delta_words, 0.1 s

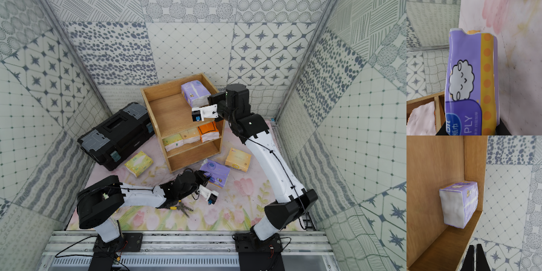R 29 442 539, -45 29 84, -15 -96 25, 0. L 29 767 367, 70 40 60, -31 92 -25, 34. Camera 881, 0 78 63, 100 0 0

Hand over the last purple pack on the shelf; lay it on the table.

R right 8 down 12 tipnear 3 cw 3 tipright 1 L down 6 away 1 tipnear 1 ccw 1 tipleft 1 close 34
